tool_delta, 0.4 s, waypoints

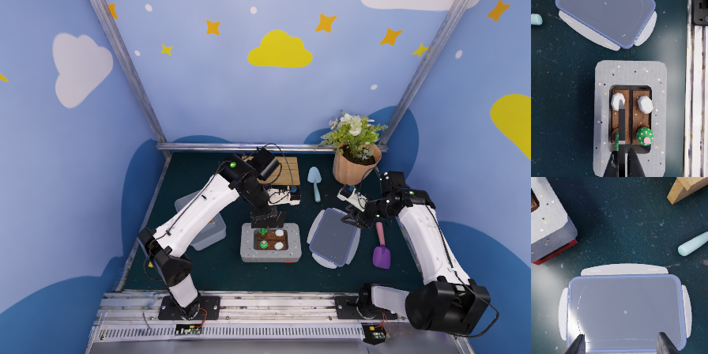R 305 676 382, -48 82 30, 52 0 86, 47. L 39 606 343, 44 90 2, 2 1 -100, 4. Camera 880, 2 78 63, 100 -2 0

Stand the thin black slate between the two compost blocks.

R500500500500500500501 L502514502498504502496
